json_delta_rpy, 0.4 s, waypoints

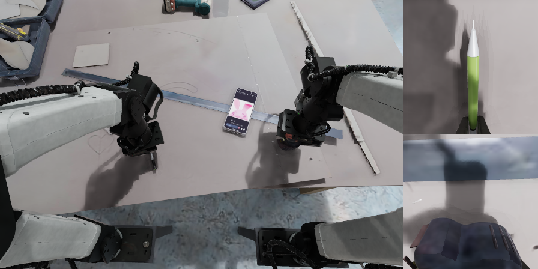R 274 -240 43, -1 0 -100, -27 -96 0, 62. L 242 165 22, -3 0 -100, 35 -94 -1, 8. Camera 56 0 564, 40 2 -92, 2 -100 -2

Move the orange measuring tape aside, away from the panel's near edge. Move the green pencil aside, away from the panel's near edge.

{"right": {"position": {"x": 49.6, "y": -2.3, "z": 39.5}, "rotation": {"roll": 0.0, "pitch": -0.3, "yaw": -0.5}, "grip": 0.22}, "left": {"position": {"x": 40.8, "y": 0.8, "z": 55.3}, "rotation": {"roll": -0.5, "pitch": -1.5, "yaw": 7.5}, "grip": 0.00}}
